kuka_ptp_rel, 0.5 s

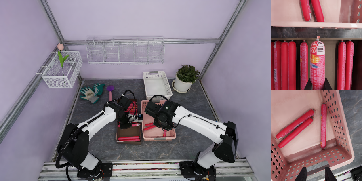R joints 54 93 83 -81 16 73, 205 -103 153, 21 -15 -97, -36 -93 7, 28. L joints -32 88 62 -51 16 53, 238 96 89, 3 -36 -93, -100 -5 -1, 16. Camera -113 67 870, 64 -1 -77, -2 -100 0

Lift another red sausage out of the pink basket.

R: PTP_REL {A1 -0.10, A2 -0.08, A3 0.07, A4 -0.02, A5 -0.04, A6 0.16}
R: GRIP(27.5)
L: PTP_REL {A1 -0.02, A2 -0.10, A3 -0.11, A4 -0.07, A5 0.00, A6 -0.05}
L: GRIP(10.4)
